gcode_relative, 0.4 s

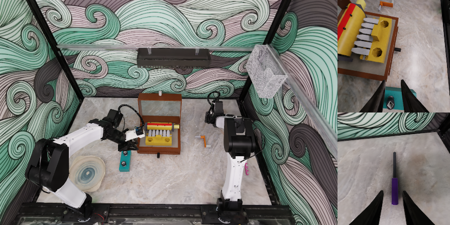R 538 -331 45, 69 -10 -72, -14 -99 0, 38. L 288 109 113, 7 -61 -79, -99 -16 3, 33. Camera -172 -52 900, 66 0 -75, 0 -100 1

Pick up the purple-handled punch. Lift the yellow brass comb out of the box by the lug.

T2 G91 G1 X32.2 Y-37.0 Z17.2 A-7.4 B-1.4 C-4.3 S32.6
